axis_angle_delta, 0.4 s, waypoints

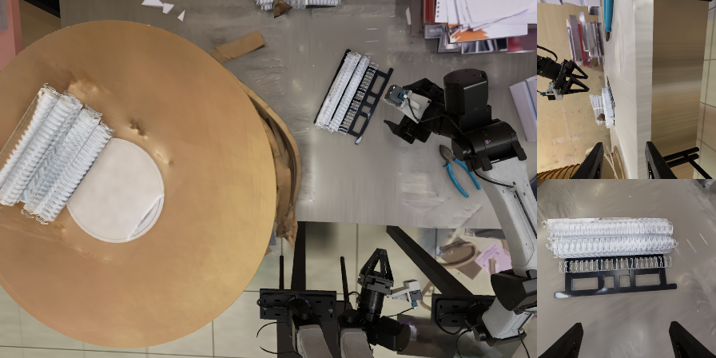R 524 -2 95, 30 48 -83, 88 -47 5, 80. L 160 18 34, 94 -23 -26, -26 5 -96, 39. Camera 451 210 917, -11 10 -99, -1 -99 -10

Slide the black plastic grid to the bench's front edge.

right position: 0.1 1.9 -2.9; rotation: 0.04 0.69 0.73 4.9; gripper: 8.0
left position: -2.0 -2.5 -0.7; rotation: -0.35 -0.94 -0.04 9.4; gripper: 3.7
